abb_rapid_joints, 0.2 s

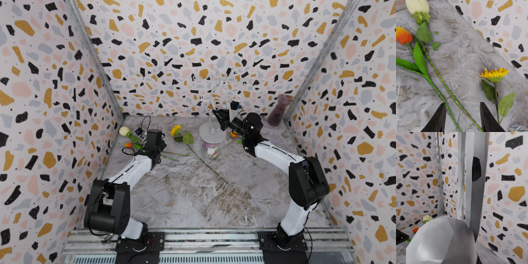R joints 24 105 74 39 -26 3, 478 -20 327, 65 75 11, 76 -65 2, 12. L joints -11 87 53 -7 -19 -49, 424 282 142, 78 18 -60, 52 -72 45, 42. Camera -124 88 885, 65 -3 -76, -1 -100 3
T_ROB_R: MoveAbsJ [24.1,105.1,73.7,38.8,-26.3,3.2], vmax, fine, tool0;
T_ROB_R: g_MoveTo 12.2;
T_ROB_L: MoveAbsJ [-10.9,86.7,53.4,-6.5,-19.0,-48.7], vmax, fine, tool0;
T_ROB_L: g_MoveTo 42.1;

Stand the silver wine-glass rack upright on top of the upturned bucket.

T_ROB_R: MoveAbsJ [24.3,106.7,70.2,41.9,-25.6,2.9], vmax, fine, tool0;
T_ROB_R: g_MoveTo 0.0;
T_ROB_L: MoveAbsJ [-0.1,97.4,63.6,-18.7,-8.9,-58.0], vmax, fine, tool0;
T_ROB_L: g_MoveTo 41.5;
